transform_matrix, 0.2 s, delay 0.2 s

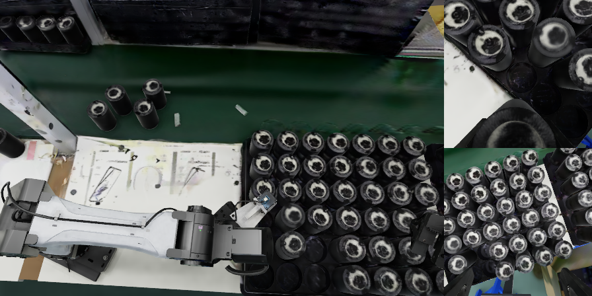R 272 -371 306, 49 0 -87, 1 -100 0, 95. L 194 -57 129, 46 -22 -86, -48 -88 -3, 61. Camera 70 -52 801, 38 16 -91, 38 -92 0
right matrix: 0.874 0.014 0.486 0.272 0.014 -1.000 0.004 -0.371 0.486 0.003 -0.874 0.306; gripper: 0.095
left matrix: 0.749 -0.477 0.460 0.194 -0.424 -0.878 -0.222 -0.057 0.510 -0.028 -0.860 0.129; gripper: 0.061

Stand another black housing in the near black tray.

left matrix: 0.762 -0.431 0.484 0.154 -0.374 -0.902 -0.215 -0.105 0.529 -0.017 -0.848 0.144; gripper: 0.020
